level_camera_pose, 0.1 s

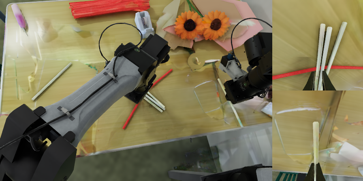R 357 566 208, 1 100 0, 95 -1 31, 5. L 60 585 227, 13 98 12, 55 -17 82, 15. Camera 621, 8 93 36, 100 -9 0
R589641302501600500595499531005 L515646307513598512555483582015

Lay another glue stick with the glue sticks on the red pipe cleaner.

R571640300506600502590494542000 L506638308514598511571482568014
